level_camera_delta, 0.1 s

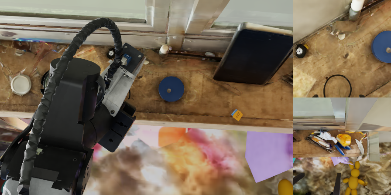R 382 407 8, 3 88 46, 100 1 -7, 93. L -40 690 81, 31 85 43, 82 -1 -57, 42. Camera 726, 1 99 11, 100 -1 0

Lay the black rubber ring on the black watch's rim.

R500500500 L500502503502500499501
